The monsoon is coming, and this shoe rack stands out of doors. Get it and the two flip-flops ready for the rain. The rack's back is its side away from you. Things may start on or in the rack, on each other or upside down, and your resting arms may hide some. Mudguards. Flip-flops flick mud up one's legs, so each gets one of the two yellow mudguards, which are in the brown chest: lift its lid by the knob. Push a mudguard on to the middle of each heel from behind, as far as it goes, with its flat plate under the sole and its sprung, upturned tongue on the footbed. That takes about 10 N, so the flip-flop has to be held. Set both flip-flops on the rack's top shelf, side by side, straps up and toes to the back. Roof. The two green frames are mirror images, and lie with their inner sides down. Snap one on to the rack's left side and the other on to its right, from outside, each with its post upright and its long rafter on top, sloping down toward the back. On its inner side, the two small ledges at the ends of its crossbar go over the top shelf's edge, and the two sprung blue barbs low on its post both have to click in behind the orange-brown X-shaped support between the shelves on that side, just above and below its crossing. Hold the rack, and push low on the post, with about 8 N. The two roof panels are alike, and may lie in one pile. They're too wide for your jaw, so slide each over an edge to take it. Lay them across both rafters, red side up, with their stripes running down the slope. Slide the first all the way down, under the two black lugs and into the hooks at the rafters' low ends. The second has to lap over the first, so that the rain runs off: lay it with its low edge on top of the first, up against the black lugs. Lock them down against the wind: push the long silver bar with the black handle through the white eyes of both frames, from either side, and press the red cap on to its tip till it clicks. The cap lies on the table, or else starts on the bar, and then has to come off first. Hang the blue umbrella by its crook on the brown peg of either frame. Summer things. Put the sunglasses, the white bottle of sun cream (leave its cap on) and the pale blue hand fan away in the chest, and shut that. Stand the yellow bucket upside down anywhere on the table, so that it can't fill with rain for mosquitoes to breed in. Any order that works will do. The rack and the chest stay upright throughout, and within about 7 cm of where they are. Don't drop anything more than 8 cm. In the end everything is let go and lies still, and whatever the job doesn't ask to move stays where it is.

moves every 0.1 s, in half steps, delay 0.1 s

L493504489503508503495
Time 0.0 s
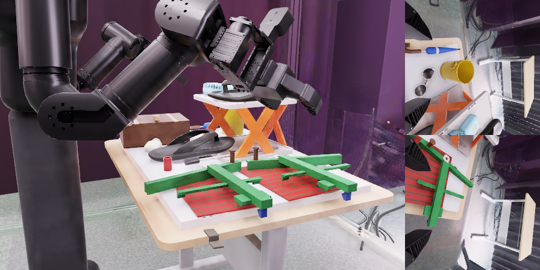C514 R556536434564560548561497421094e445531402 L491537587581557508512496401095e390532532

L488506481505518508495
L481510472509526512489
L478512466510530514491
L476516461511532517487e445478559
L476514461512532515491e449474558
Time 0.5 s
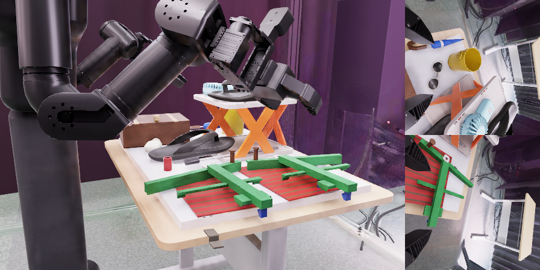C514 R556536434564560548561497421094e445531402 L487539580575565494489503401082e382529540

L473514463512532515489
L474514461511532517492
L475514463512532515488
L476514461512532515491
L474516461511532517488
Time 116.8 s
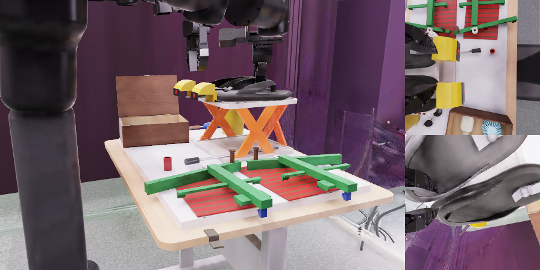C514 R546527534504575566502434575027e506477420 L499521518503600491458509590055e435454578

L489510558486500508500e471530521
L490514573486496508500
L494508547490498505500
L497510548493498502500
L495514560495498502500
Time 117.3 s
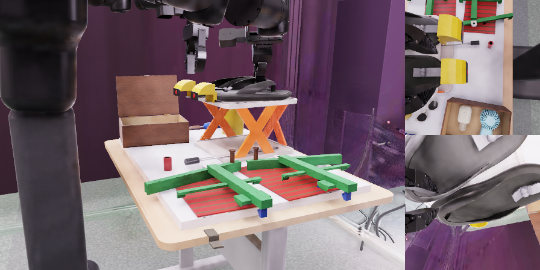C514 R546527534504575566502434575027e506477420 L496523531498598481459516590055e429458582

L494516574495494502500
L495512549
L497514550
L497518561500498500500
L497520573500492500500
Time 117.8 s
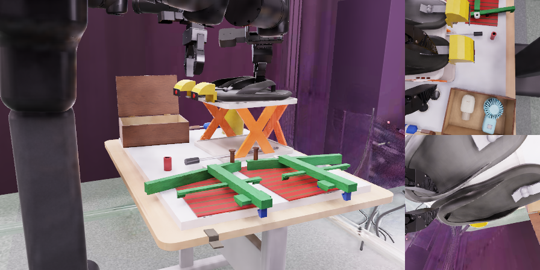C514 R546527534504575566502434575027e506477420 L495527546498598479456518588055e425461584

L497514550e492518504
L502520548502494501500e496520501
L503528555504492499500
L504534565504490499500
L503522544502492501500
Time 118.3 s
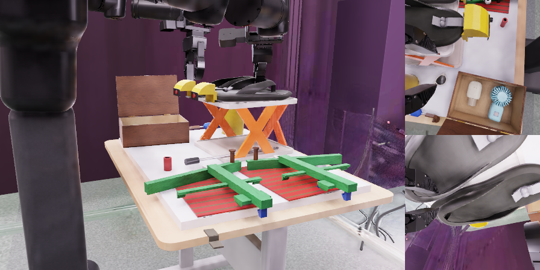C514 R546527534504575566502434575027e506477420 L495533561499598481451516586055e423464585

L508532537504488499500
L512546538509486499500
L511554545508482501500
L509536529504488499500
L511540521506486500500
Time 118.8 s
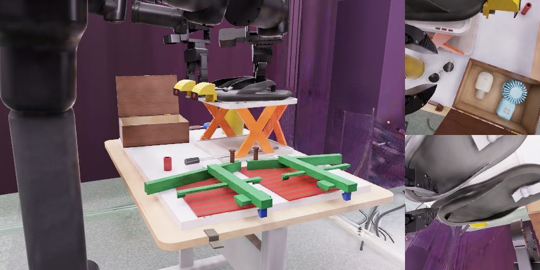C514 R546527534504575566502434575027e506477420 L497543571501599486441512580055e424468584

L520554522509482499500
L520566522511480500500
L510544512508486501500
L510546508506486500500e503530491
L517554513509482499500e507534488
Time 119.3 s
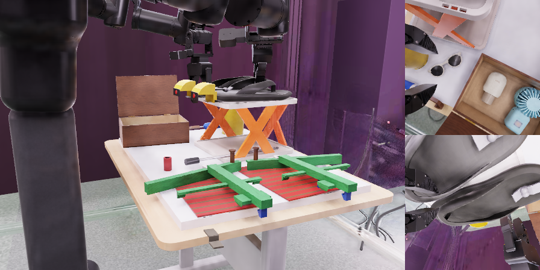C514 R546527534504575566502434575027e506477420 L502556576504600495430506571055e425472583

L514556509508482501500
L514542507506486500500
L508524503504492501500
L505522504504494501500
L506522507504492499500
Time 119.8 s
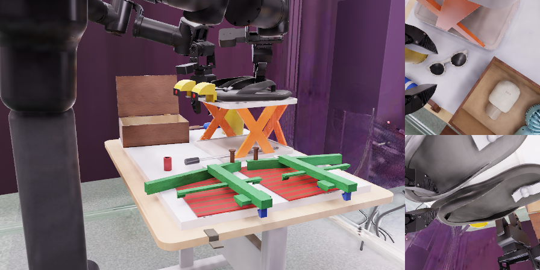C514 R546527534504575566502434575027e506477420 L505565578504600501422502562055e427477580

L505524504502494501500
L503520503502496501500
L503514503504496501500
L503512503502496501500
L504512501503496499500
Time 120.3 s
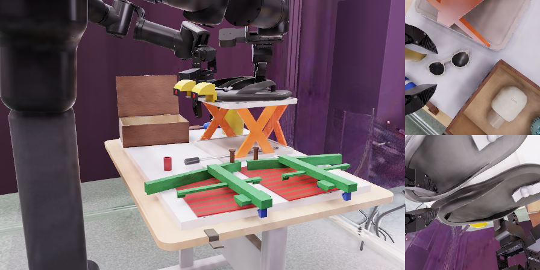C514 R546527534504575566502434575027e506477420 L506570579503600503419501559055e428479579

L502514505503494499500
L502514501
L501508503
hold
hold
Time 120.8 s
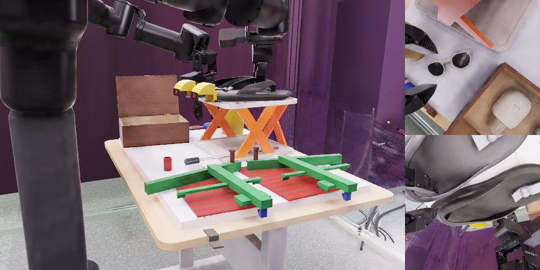C514 R546527534504575566502434575027e506477420 L506572580504600504418501557055e429481578

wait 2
L502516501
L502534501
L497540501
L497532503
L499524502
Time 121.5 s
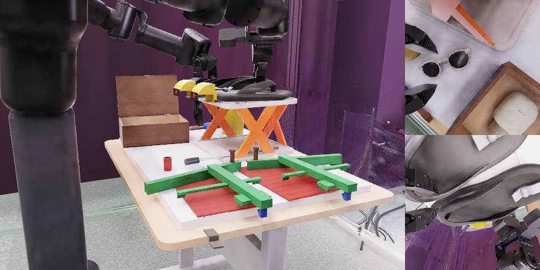C514 R546527534504575566502434575027e506477420 L507578580504600504418501557055e431483576

L499516502
L499514502
L499514502
L500514500
L500512500
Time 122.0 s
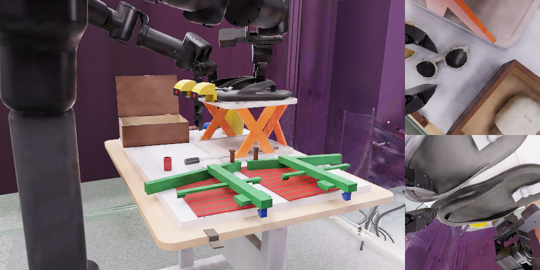C514 R546527534504575566502434575027e506477420 L507582580504600504418501557055e432484574

L499512502
L499514502
L499510502
L498504499501500503494
L500500500501500503494
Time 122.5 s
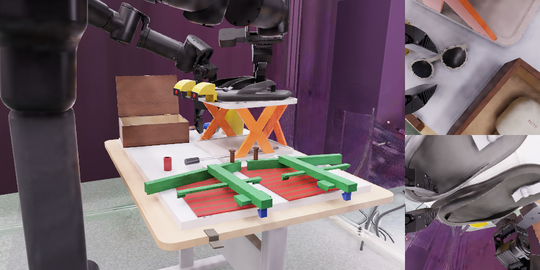C514 R546527534504575566502434575027e506477420 L507585580503600505418500557054e434485572

L500498500500500500488
L500498500500500500488
L500498500500500500488
L501500498500500500488
L501502498498500499488
